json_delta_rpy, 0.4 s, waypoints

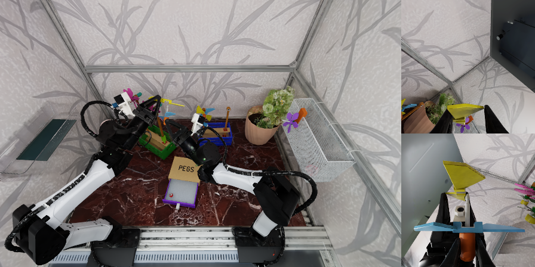R 301 58 425, 53 67 51, 51 23 -83, 17. L 347 91 491, 76 -54 37, -55 -22 81, 34. Camera -134 -61 878, 65 0 -76, -1 -100 0

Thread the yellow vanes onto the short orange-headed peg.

{"right": {"position": {"x": -0.1, "y": -0.1, "z": 0.2}, "rotation": {"roll": 0.1, "pitch": 0.0, "yaw": 0.1}, "grip": 0.00}, "left": {"position": {"x": 0.8, "y": -1.3, "z": -12.8}, "rotation": {"roll": 1.1, "pitch": 1.0, "yaw": 0.9}, "grip": 0.00}}
